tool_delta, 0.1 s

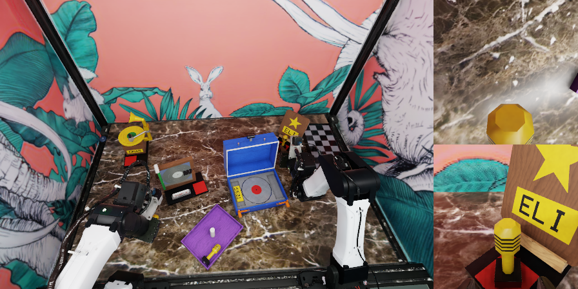R 292 770 605, -5 20 98, 100 0 5, 41. L -216 727 245, 11 97 23, 95 -3 -32, 11. Camera 827, -1 78 63, 100 1 0

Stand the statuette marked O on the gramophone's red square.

R496500500500499500501 L529460493511525494489
